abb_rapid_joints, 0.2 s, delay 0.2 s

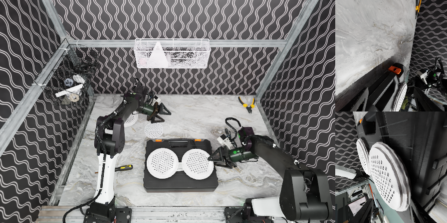R joints 1 79 45 -54 -54 4, 210 -164 116, 0 82 -58, -3 -58 -82, 56. L joints -12 133 114 -54 57 -22, 459 60 131, -2 -85 -52, 1 -52 85, 70. Camera -123 48 879, 64 0 -77, 0 -100 0
T_ROB_R: MoveAbsJ [1.4,79.3,45.1,-53.9,-54.4,4.0], vmax, fine, tool0;
T_ROB_R: g_MoveTo 55.8;
T_ROB_L: MoveAbsJ [-12.4,132.9,114.0,-53.6,57.3,-21.8], vmax, fine, tool0;
T_ROB_L: g_MoveTo 70.3;

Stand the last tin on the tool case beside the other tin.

T_ROB_R: MoveAbsJ [-5.7,80.4,55.7,-72.6,-51.1,-9.1], vmax, fine, tool0;
T_ROB_R: g_MoveTo 56.3;
